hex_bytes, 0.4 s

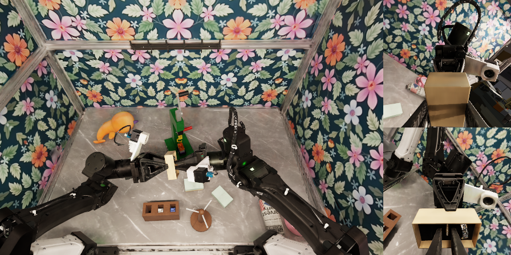R -44 561 320, -99 16 -2, -13 -74 66, 11. L -83 566 325, 99 -16 2, -9 -66 -75, 46. Camera 885, -1 77 64, 100 1 0

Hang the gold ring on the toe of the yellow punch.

800800800800800800FFF80080080080080080089A
